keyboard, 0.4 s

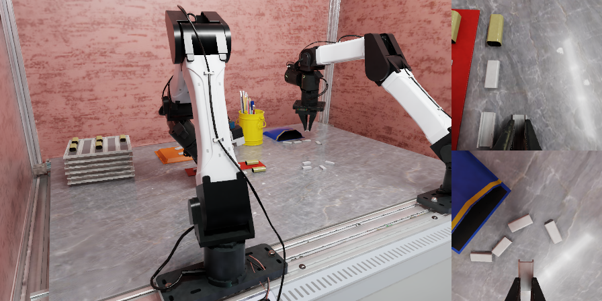R 293 293 1114, 6 99 16, 92 0 -39, 13. L -2 343 797, 60 77 21, 31 2 -95, 13. Camera 360, 0 32 95, 100 0 0

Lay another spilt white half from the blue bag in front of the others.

R> x6 L> r1 x7
